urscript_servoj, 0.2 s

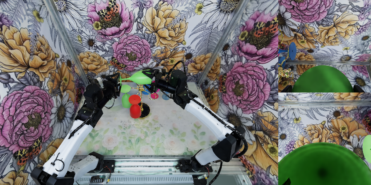R joints 33 88 87 -1 -27 90, 360 19 432, 50 87 -3, -3 -2 -100, 78. L joints -20 62 67 -7 6 -89, 341 157 434, 90 -44 -2, 1 -2 100, 74. Camera -128 50 878, 65 0 -76, 0 -100 0
servoj([0.5678, 1.5370, 1.5099, -0.0155, -0.4760, 1.5625]) # right
rq_move(41) # right
servoj([-0.3547, 1.0747, 1.1752, -0.1232, 0.0996, -1.5610]) # left
rq_move(54) # left

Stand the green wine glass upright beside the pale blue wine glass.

servoj([0.5678, 1.5383, 1.5118, -0.0152, -0.4763, 1.5615]) # right
rq_move(152) # right
servoj([-0.3547, 1.0747, 1.1752, -0.1220, 0.0983, -1.5607]) # left
rq_move(165) # left
